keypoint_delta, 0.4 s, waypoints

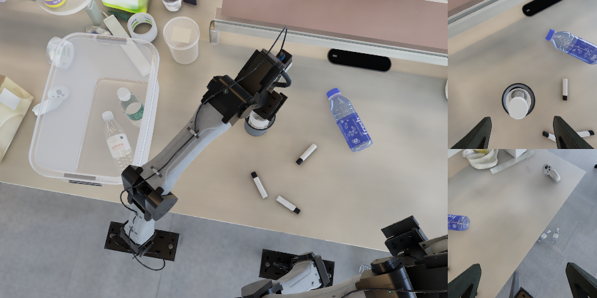R 409 737 -21, 62 72 29, 47 -5 -88, 92. L 107 803 338, 40 84 38, 76 -7 -65, 67. Camera 1064, 0 97 24, 100 0 0

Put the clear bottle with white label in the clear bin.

R500500500500500500500500500 L500521499494505503488494511
